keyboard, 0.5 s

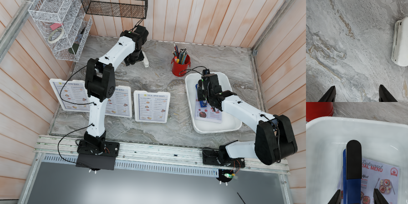R 288 820 493, 10 74 66, 98 -18 5, 41. L -103 796 660, -18 93 32, 90 3 43, 54. Camera 921, 2 89 46, 100 -2 0

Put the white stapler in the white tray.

L> d23 f16 w20 i1 e4 j1 z6
